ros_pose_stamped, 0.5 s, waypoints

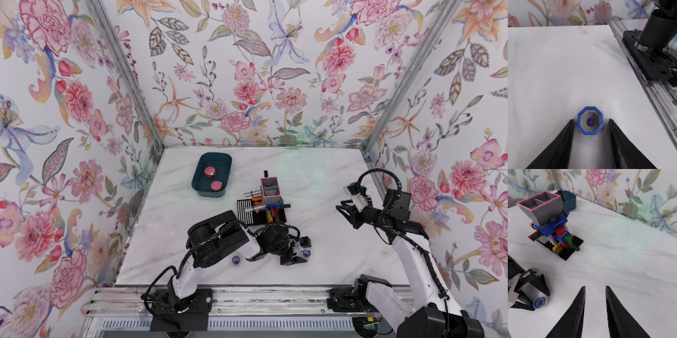R 270 -256 187, 64 52 -57, 63 -78 0, 27. L 154 -129 18, -5 -86 -50, -100 6 0, 48. Camera -124 71 882, 63 -1 -77, 0 -100 1
right_pose: {position: {x: 0.2703, y: -0.2564, z: 0.1868}, orientation: {x: -0.835, y: -0.294, z: -0.439, w: 0.154}}
right_gripper: {position: 0.0271}
left_pose: {position: {x: 0.1542, y: -0.1292, z: 0.0183}, orientation: {x: 0.595, y: -0.630, z: 0.343, w: 0.363}}
left_gripper: {position: 0.0483}

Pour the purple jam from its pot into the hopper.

right_pose: {position: {x: 0.2703, y: -0.2563, z: 0.1869}, orientation: {x: -0.835, y: -0.294, z: -0.439, w: 0.154}}
right_gripper: {position: 0.0272}
left_pose: {position: {x: 0.1543, y: -0.1341, z: 0.0163}, orientation: {x: 0.596, y: -0.629, z: 0.344, w: 0.363}}
left_gripper: {position: 0.0443}
